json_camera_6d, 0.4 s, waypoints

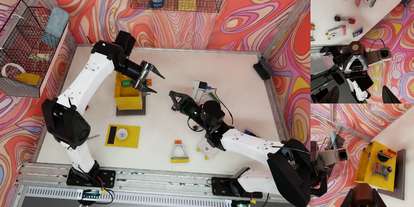R 72 -35 755, -69 -59 41, 37 20 91, 23. L 11 -73 702, 84 40 37, 48 -86 -14, 58. Camera 853, 0 -48 -88
{"right": {"position": [0.072, -0.035, 0.755], "rotation": [0.620, -0.780, -0.083, 0.371, 0.198, 0.907], "gripper": 0.023}, "left": {"position": [0.011, -0.073, 0.702], "rotation": [-0.261, -0.298, 0.918, 0.481, -0.865, -0.144], "gripper": 0.058}}

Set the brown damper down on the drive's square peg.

{"right": {"position": [0.077, -0.044, 0.711], "rotation": [0.648, -0.757, -0.081, 0.244, 0.105, 0.964], "gripper": 0.000}, "left": {"position": [0.029, -0.069, 0.700], "rotation": [-0.227, -0.129, 0.965, 0.450, -0.893, -0.013], "gripper": 0.058}}
